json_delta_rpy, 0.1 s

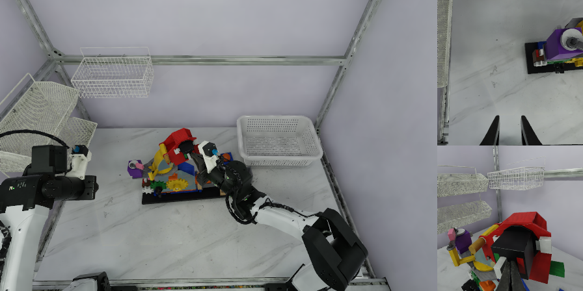R 357 25 278, 69 72 1, 72 -69 0, 0. L 249 324 267, 52 -1 -85, 0 -100 1, 21. Camera -120 -41 891, 65 -2 -76, -2 -100 1

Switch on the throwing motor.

{"left": {"grip": 0.22}}
